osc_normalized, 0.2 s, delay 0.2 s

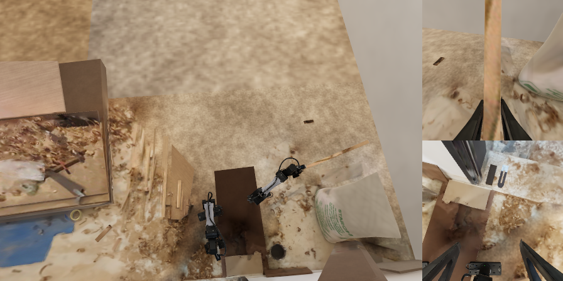R 277 -277 318, 49 1 -87, -1 -100 -1, 92. L -62 582 252, 4 90 -43, 100 -4 1, 25. Camera 186 -283 2440, -31 11 -94, 33 94 0

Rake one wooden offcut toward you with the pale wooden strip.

[0.000, 0.000, 0.000, 0.000, 0.000, 0.000, -1.00, 0.002, -0.002, -0.004, 0.000, 0.000, 0.000, 1.00]
